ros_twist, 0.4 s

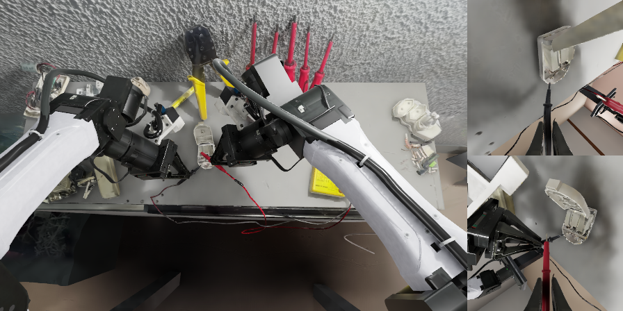R 374 93 95, -22 68 -70, 23 -66 -72, 9. L 349 168 48, -18 -61 -77, 1 -79 62, 8. Camera 259 38 622, 23 5 -97, 7 -100 -3

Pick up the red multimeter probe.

right_twist: {linear: {x: -0.002, y: -0.004, z: -0.010}, angular: {x: -0.04, y: 0.01, z: -0.01}}
right_gripper: {position: 0.000}
left_twist: {linear: {x: -0.004, y: -0.001, z: 0.001}, angular: {x: 0.00, y: 0.00, z: 0.00}}
left_gripper: {position: 0.000}
